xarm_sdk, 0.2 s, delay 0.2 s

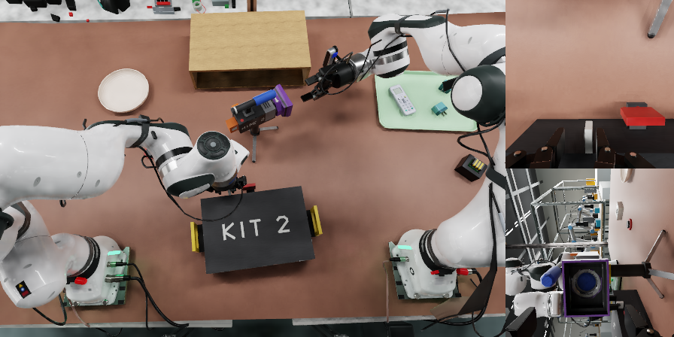R 502 -158 195, -44 90 0, 0 0 -100, 90. L 198 102 108, 0 1 -100, 9 -100 -1, 36. Camera -57 17 1048, 33 0 -94, -2 -100 0
right.set_servo_cartesian([502.0, -157.6, 194.8, -90.0, -0.1, 25.8])
right.set_gripper_position(850)
left.set_servo_cartesian([197.7, 101.9, 107.6, -179.6, 0.2, 5.4])
left.set_gripper_position(343)

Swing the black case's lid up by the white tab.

right.set_servo_cartesian([502.2, -157.6, 195.0, -89.9, -0.2, 25.8])
left.set_servo_cartesian([199.0, 93.1, 95.9, -179.7, -0.1, 6.3])
left.set_gripper_position(340)
